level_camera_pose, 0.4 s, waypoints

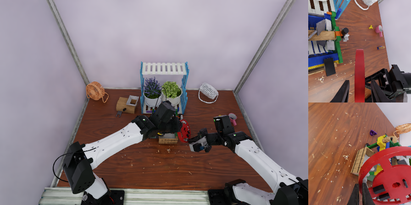R 181 727 343, -78 59 20, -27 -60 75, 6. L 112 651 390, 62 67 41, 78 -59 -21, 34. Camera 882, 0 77 63, 100 0 0
R545682336422559520473440575006 L528663348562567541578441479034

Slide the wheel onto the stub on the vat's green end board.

R545682336422559520473440575000 L529664348562567540578440480034
